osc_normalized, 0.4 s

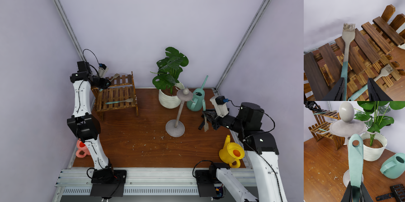R 233 -212 363, 72 57 -40, 62 -79 -1, 12. L 508 354 303, 64 -33 -69, -42 -91 5, 38. Camera -116 52 883, 63 0 -78, 0 -100 0

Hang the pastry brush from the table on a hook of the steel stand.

[0.000, 0.000, 0.000, 0.000, 0.000, 0.000, 1.00, 0.010, 0.014, 0.004, 0.005, -0.011, -0.006, 0.16]
